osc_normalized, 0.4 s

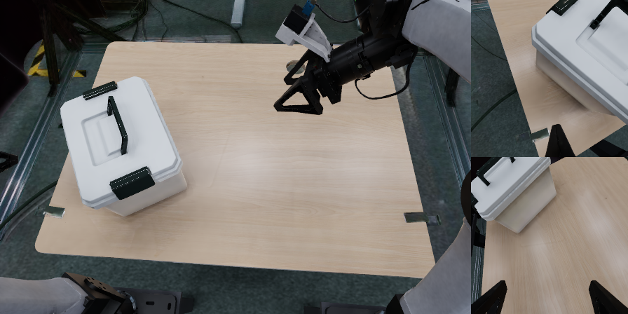R 378 -49 177, -1 77 -64, 92 -24 -31, 86. L 222 416 170, 54 -37 -76, -34 -92 20, 0. Camera 45 6 584, 44 6 -90, 7 -100 -4

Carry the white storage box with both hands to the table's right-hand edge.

[0.041, 0.211, -0.160, 0.142, -0.066, 0.228, -0.81, -0.024, 0.028, -0.170, -0.059, -0.085, -0.085, 1.00]
